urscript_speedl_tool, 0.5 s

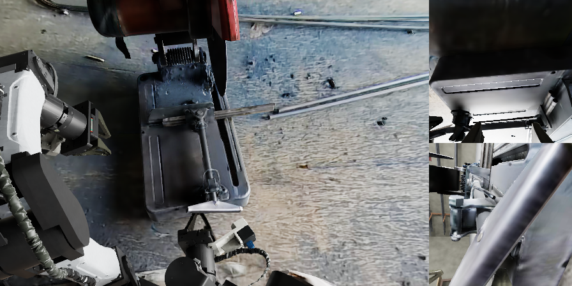R -36 652 224, -8 22 97, 20 96 -20, 0. L -236 562 348, 36 92 14, -16 -8 98, 40. Camera 742, 0 85 53, 100 0 0

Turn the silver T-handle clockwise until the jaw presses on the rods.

speedl(in_tool([0.104, -0.050, -0.006, 0.02, -0.01, 0.01]), a=5) # right
rq_move(255) # right
speedl(in_tool([0.000, 0.000, 0.000, 0.00, 0.00, 0.00]), a=5) # left
rq_move(146) # left
